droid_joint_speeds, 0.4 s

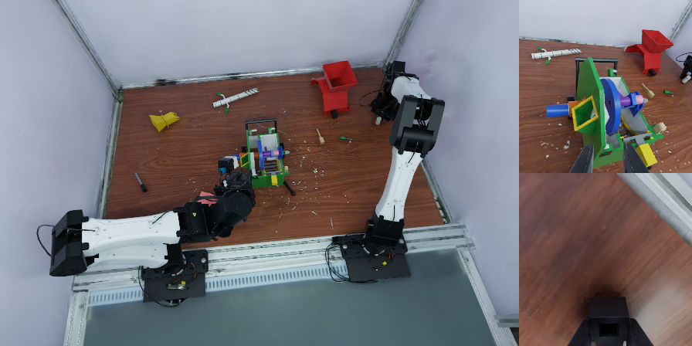R joints -17 132 105 -49 8 31, 471 -469 18, 18 -20 -96, -75 -66 0, 24. L joints -80 56 34 -10 -55 -41, 179 68 206, 89 -34 -31, -28 -93 23, 21. Camera -199 45 936, 46 -2 -89, -9 -100 -2

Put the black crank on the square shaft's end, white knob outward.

[-0.01, -0.05, 0.13, -0.17, 0.00, 0.00, 1.00, 0.15, -0.12, -0.09, 0.06, 0.24, -0.06, 0.76]
